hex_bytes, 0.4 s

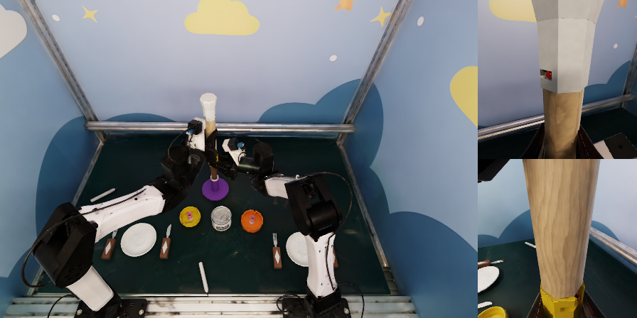R -72 692 566, -97 5 24, 24 2 97, 33. L -78 551 565, 34 -8 94, 94 0 -34, 32. Camera 885, 2 77 64, 100 -2 0

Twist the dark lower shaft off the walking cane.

80B7F8808800800800C558188828087577F4815FFF
